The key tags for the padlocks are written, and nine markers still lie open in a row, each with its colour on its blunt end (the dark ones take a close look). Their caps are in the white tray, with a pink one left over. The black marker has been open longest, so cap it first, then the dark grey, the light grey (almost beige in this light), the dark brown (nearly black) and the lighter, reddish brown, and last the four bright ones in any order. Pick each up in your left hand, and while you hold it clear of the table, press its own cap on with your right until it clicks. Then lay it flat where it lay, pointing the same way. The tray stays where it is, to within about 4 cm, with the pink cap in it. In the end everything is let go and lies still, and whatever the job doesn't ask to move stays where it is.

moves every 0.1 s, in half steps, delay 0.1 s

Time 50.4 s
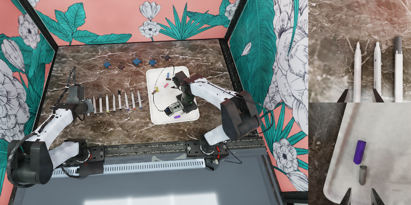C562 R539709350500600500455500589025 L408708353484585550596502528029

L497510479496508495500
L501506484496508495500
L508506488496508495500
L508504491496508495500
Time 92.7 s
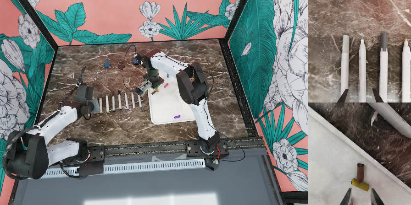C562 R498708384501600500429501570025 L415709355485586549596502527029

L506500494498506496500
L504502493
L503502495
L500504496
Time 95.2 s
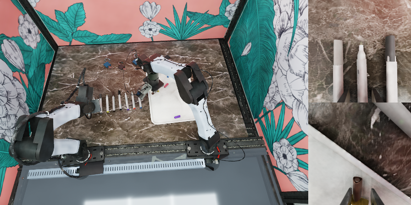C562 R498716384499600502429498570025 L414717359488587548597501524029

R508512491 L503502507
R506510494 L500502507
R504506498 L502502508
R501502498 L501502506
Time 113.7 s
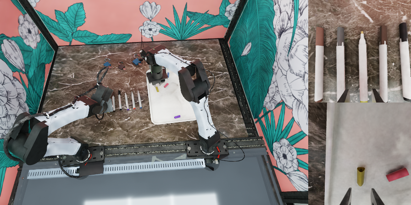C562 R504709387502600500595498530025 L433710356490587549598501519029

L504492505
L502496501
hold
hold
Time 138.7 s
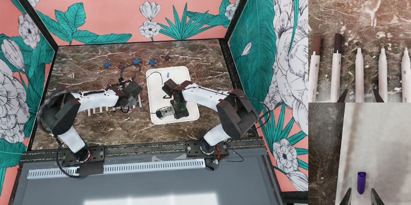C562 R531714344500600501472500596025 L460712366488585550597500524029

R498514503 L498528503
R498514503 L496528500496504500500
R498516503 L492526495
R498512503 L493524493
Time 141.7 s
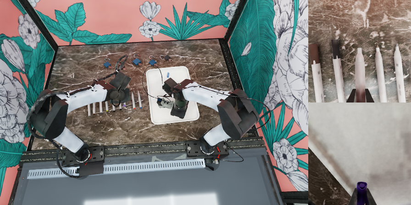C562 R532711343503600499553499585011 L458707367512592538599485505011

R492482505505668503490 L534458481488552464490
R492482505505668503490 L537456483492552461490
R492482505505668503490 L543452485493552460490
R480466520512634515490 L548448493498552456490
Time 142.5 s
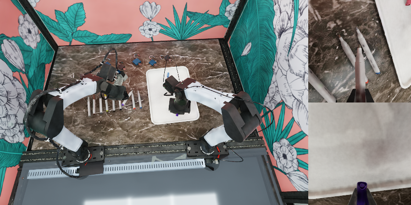C562 R528707346495600506598506481011 L464703364552584513583452472011

R433460574522534533490 L537464505504536464490
R429464576522530533490 L536462507505534463490
R427464579522528533490 L534464510505532463490
R420460586525528535490 L532466509505532463490
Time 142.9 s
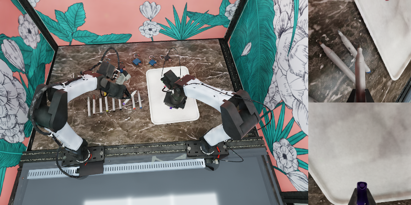C562 R520705354486598514593518468011 L467702365564576504572441463011

R416458589524528537490 L532466506506532461490
R416456589523528539490 L529464507506532461490
R411456590523528541490 L524464504506524468490
R408454591525526542490 L521464501506516476490
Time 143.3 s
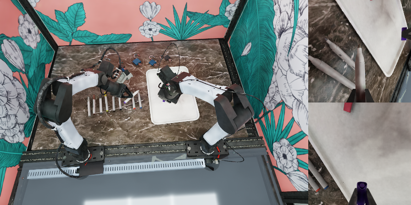C562 R512704363478595522586529459011 L469702366573569496561433457011

R410454587525526542490 L517464499506512483490
R411452583525524542490 L513468501506508487490
R413450575525522542490 L512470503506506487490
R416448567523520541490 L512470503505506489490
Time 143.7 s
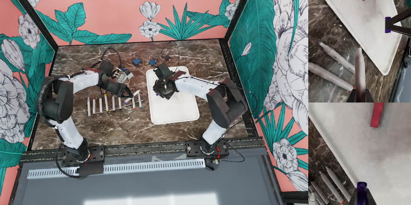C562 R503705373469590532575544450011 L470701366576565494556431454011

R423448560521516537490 L509474504504504491490
R428448549519516536490 L507480504504504493490
R433448540520514535490 L503490499
R439452532520512532490 L501496498
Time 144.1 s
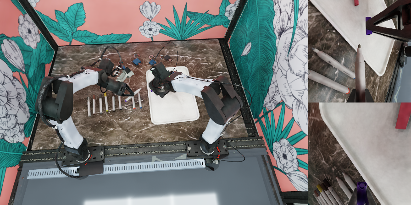C562 R496704378462584538565554447011 L472698366578562493552429452011

R447456527518510528490
R456466524515510524490
R461472523514510523490
R463472521514510523490
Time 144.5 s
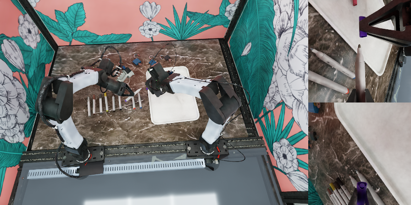C562 R491703379456580542559560446011 L472698366578562493551429451011

R466470519515508521490
R471466519515506517490
R476466518515506514490
R478464519514504511490
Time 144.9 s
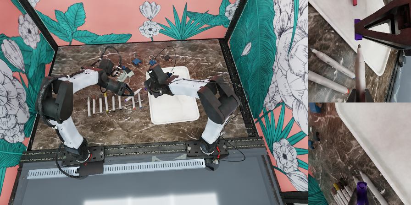C562 R489703380454577544555563445011 L472698366578562493551429451011

R480468516512504510490
R481468514512502510490
R484472514511502509490
R488476511507502507490
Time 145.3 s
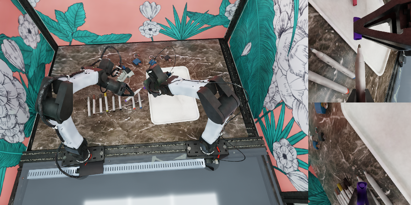C562 R487702381453575547553566447011 L472698366578562493551429451011

R493482507504502505490
R495486504
R496488502
R496488502
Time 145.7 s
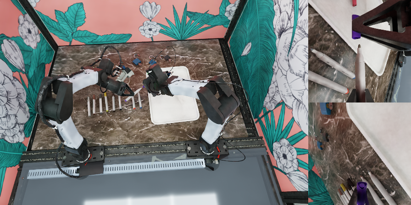C562 R487701381452574548551567447011 L472698366578562493551429451011

R498488503
R496488502
R498490503
R499492502
R500494500
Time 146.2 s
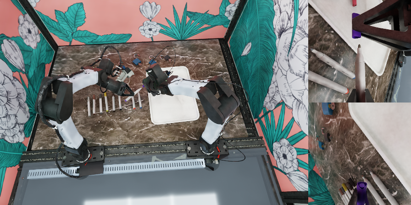C562 R486700382452573548551568447011 L472698366578562493551429451011

R501496498
hold
hold
hold
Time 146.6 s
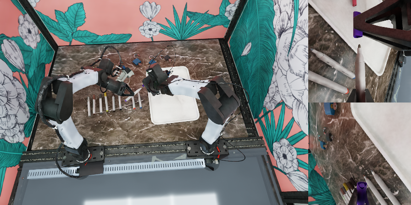C562 R486699382452573549550569448011 L472698366578562493551429451011

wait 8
R498500496
R497500493
R496498495
R498500496
R495500492
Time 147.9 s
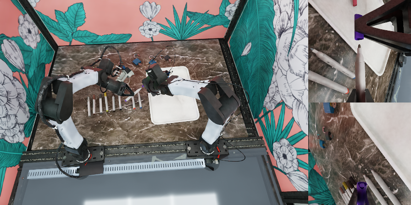C562 R486699381451573548551568448011 L472698366578562493552429451011

R490500489
R488500485
R490500486
R490500489
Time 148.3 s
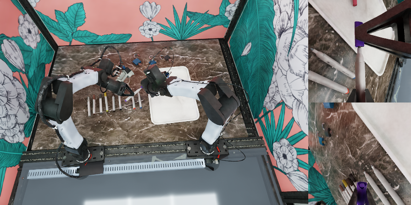C562 R483699379451573547552568448011 L472698366578562493552429451011

R490502489
R485502483500500500490 L501498503503500499490
R476500478501498503490 L502496508504500498490
R467500467497492505490 L506490513508500495490
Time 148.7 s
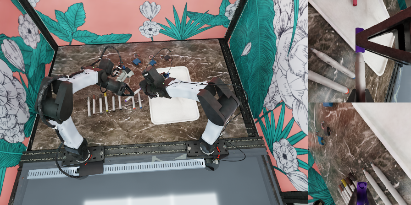C562 R482699377453573549552568448011 L472698366578562493552430451011

R460498459495488508490 L509488520512500496490
R461498461493488510490 L510484525516500494490
R460498459491484511490 L511480531519500493490
R463498462491484511490 L511480531517500492490
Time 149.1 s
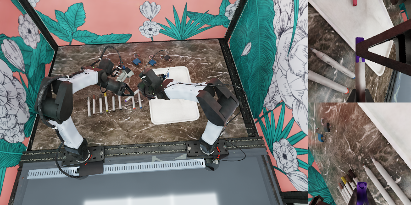C562 R480699375452573549552568448011 L472698366578562493552429451011

R463498462492484509490 L511482531517500492490
R463498462492484509490 L512482529519500493490
R463498462492484509490 L512480529519500493490
R471500472495486508490 L508486524513500494490
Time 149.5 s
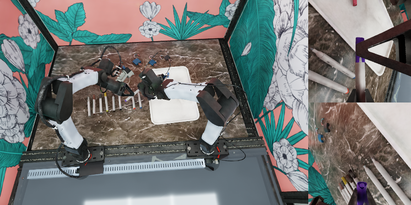C562 R480699375452573549551568448011 L472698366578562493552429452011

R478500479496490507490 L506488520510500495490
R484500485497492505490 L505492518509500497490
R486500489498494503490 L506494513507500497490
R491500492498496503490 L503496509506500499490
R493500496499496502490 L502496508
R497500501499498502490 L501498506503500499490
R502500504502500501490 L499500502500500500490
R502500504
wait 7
R501500503500500500516
R501500503500500500516
R501500503500500500513
R505504503
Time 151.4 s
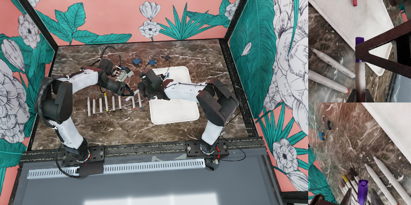C562 R479699375450572548551569449025 L472698366578562494552430451011

R508506503
R508506503
R510502499
R512498493
R526482489 L494500491
R545470486 L486502484
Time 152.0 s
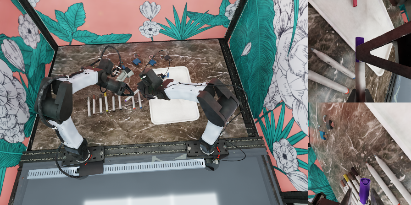C562 R479698375449572548550570449025 L472698366578562494552430451011

R565478495493496481500 L481504481500490512490
R579492506488488466500 L480504475498480525490
R588512514482480455500 L479506477500472533490
R591516514480474454500 L479508484500468536490
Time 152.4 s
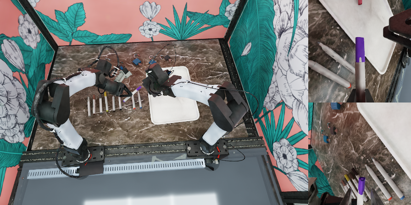C562 R488691377453574548555567450025 L469697365575566498558433453011

R573522502480476461500 L483516489499470531490
R574536496477474461500 L478526493498470529490
R576544497475474462500 L477528495499468531490
R575542501475474465500 L479526496500470529490
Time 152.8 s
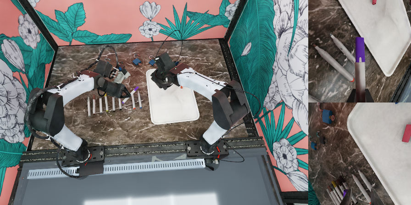C562 R502690381464584539571552453025 L466697363563577509574445461011

R582542506475476465500 L478524500503468528490
R583542504474474466500 L478524505504468527490
R578544501473472468500 L477526506504468527490
R580548502471472467500 L480528509506466528490
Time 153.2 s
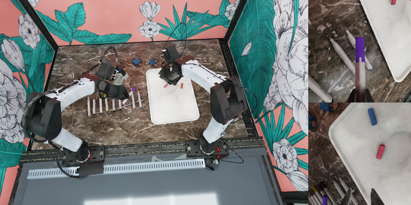C562 R516693387474591531581538456025 L464700363551585517585456470011

R579550499470470469500 L481528511508464529490
R573548497472472470500 L482526510509466527490
R576554497469472470500 L480526513511462526490
R576558497466470468500 L478528512513460528490
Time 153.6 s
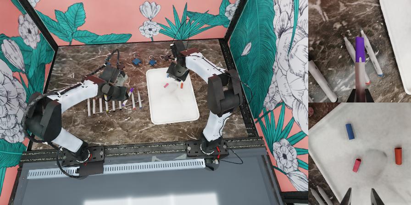C562 R527698391483596521590524463025 L463703364536589526593468481011

R564554494469474470500 L481524511511464524490
R564558489466472468500 L480526513514462526490
R564560486464470467500 L479530515516456530490
R548548486469476475500 L480538513517452533490
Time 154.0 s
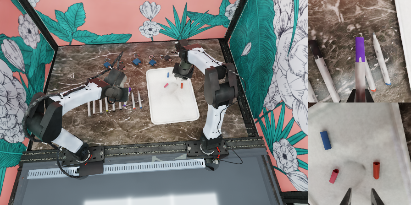C562 R536704394494599510596509474025 L462704365522591535597479493011

R532536476474484481500 L477542509518450535490
R522520469480492487500 L474538511522448536490
R515514474482496491500 L474528514527446536490
R512512477484500492500 L474524521527454525490
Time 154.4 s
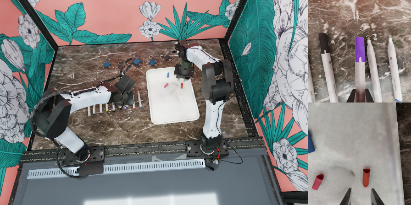C562 R539707394498600505598503481025 L462711364500591542599495510011

R510514478485500493500 L473522528528460516490
R510514478487502494500 L471522522522470510490
R508514481489502495500 L477528514516480508490
R506508487492502497500 L479530503509488508490
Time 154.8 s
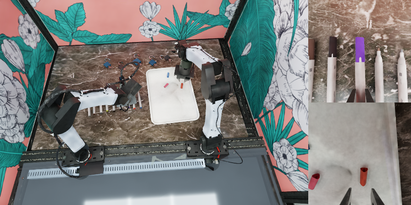C562 R540708393501600501598499481025 L461713368491586550597497523011

R503506492 L481530500506490509490
L482522498505492508490
L482518498505492508490
L480516494503494509514
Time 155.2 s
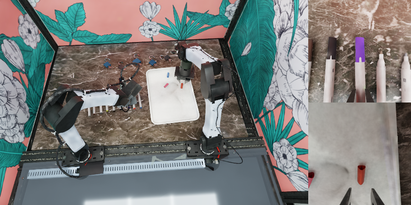C562 R540709392502600499598498481025 L461714368491586551597496524011

L480516494503494509514
L478518493503494509511
L478518493502494511500
L483514494502494508500
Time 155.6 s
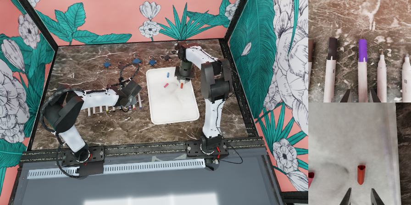C562 R540709392502600499598498480025 L459715368489585551597498526023

L491508496501496506500
L495500497
L498494499
L498480499
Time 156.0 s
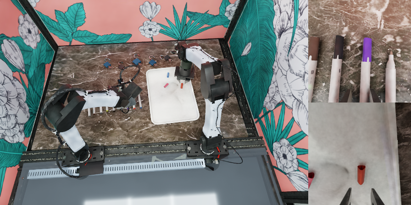C562 R540709392502600499598498480025 L458716368486584552596499528023

L501466498
L501450498
L505434503
L524436496502506497506
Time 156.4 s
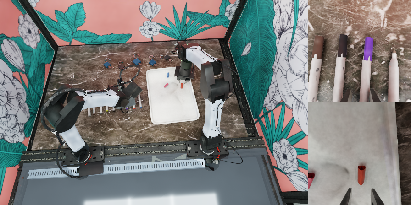C562 R540709392501600499598498480025 L458713367484585551596501528023

L538448486499508497506
L543464478496510500500
L527474484496506500500
L519484489496504500500
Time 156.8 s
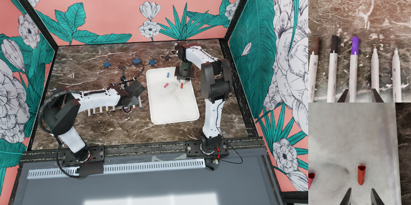C562 R540709392501600499598498480025 L464708365488585552597500523029

L517494489496504500500
L522494488496506500500
L525496490496506500500
L523496494496504500500
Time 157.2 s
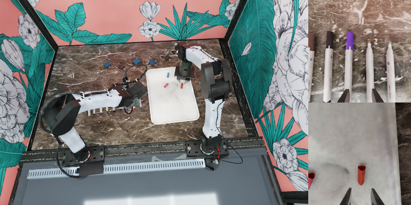C562 R540709392501600499598498480025 L466709364488585551598501521029

L522496493494504498500
L522496493495504497500
L519496493495504497500
L515496495
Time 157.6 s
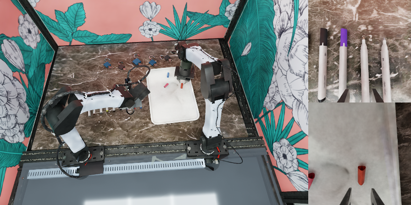C562 R540709392501600499598498480025 L468709363489585551598501519029

L513494499
L511492498
L511492498
L509496497
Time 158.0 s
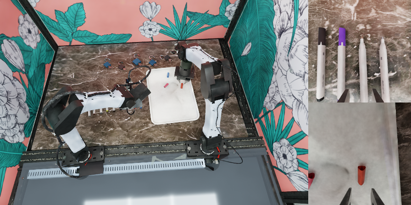C562 R540709392501600499598498480025 L469709363489585551598501519029

L505500496
L503500495
hold
hold
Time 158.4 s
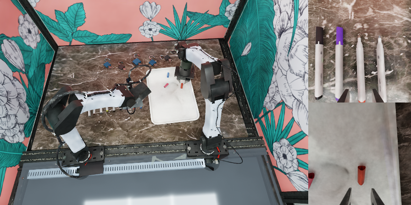C562 R540709392502600499598498480025 L469708362490586549598500519029

hold
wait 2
R499510502 L500510514503498499500
R500522504502500501500 L498520525
R500520504 L497520527
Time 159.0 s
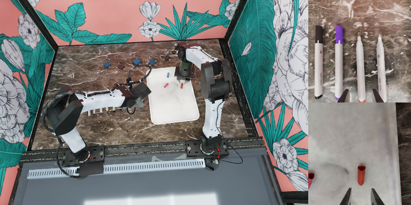C562 R540710392501600499598498480025 L470710362490587549598501518029

R500524504 L498518529
R500524504 L497516531505498496500
R499526502 L498518529
R499526502 L496520524
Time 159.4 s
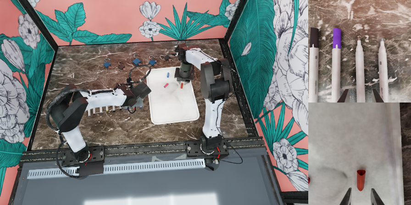C562 R541712391501600500598499480025 L469713366489587549598501520029

R499526502 L498520518
R499526502 L496520514
R500528500 L493522507
R499528497496498500500 L488524504499502502500
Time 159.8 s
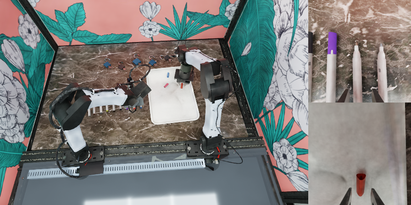C562 R541714391501600500598499480025 L470714367490586550598499520029

R499524497 L487522501
R500518500 L487518501
R501514498 L488514500
R501512498 L487512501
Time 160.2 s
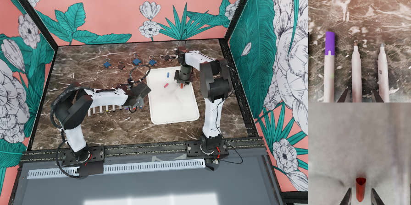C562 R541716391501600500598499480025 L470716367491587549598500519029

R501512498 L487512501
R499512497 L487512501
R499510497 L490510501
R500506500 L496506500
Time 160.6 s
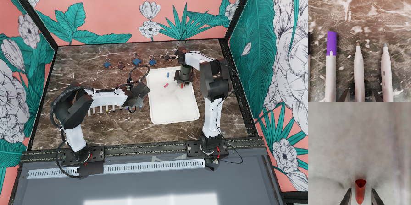C562 R541717391502600499598498480025 L468717367490587549598500519029

hold
hold
hold
R499500502500500500475 L498502499500498500471
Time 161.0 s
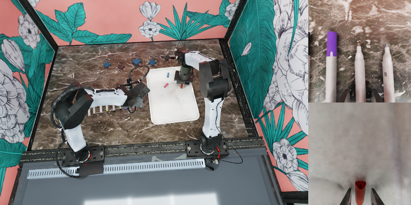C562 R541717391502600499598498481025 L468717368490586549598500519029

R499500502500502500475 L498504499500498500471
R500502500500502500490 L500504500500498500489
R501500498500502500490 L498504499500500500490
R501484498500502500490 L499488497500500500490
R501468498 L498472499
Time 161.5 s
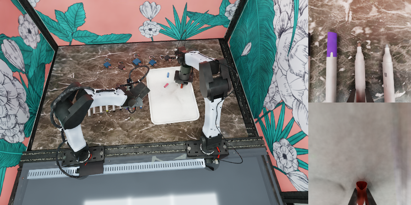C562 R540717391501600499598499481011 L468717368490586550598500519011

R501452498 L499454497
R501436503 L499436497
R501442503503458499490 L504434500495510490490
R500456500504414500490 L508436503490522479490
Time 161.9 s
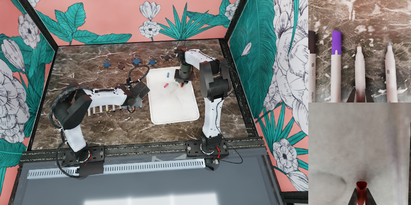C562 R540713392501600498599498484011 L468714367490587548598501518011

R502466497503378502490 L506448502487532472490
R501468498503360502490 L508458495484538470490
R500468500505350503490 L512466489483544467490
R500468504506346502490 L519462489484548466490
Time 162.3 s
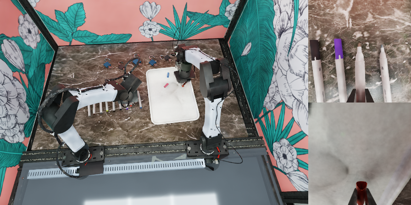C562 R541713391501600496590500543011 L466710368507591540599490506011

R500470504508344503490 L522458488489548462490
R500468504508342503490 L525452487490550460490
R500470504507342504490 L523452484493550460490
R500470504507342504490 L523452484494550458490
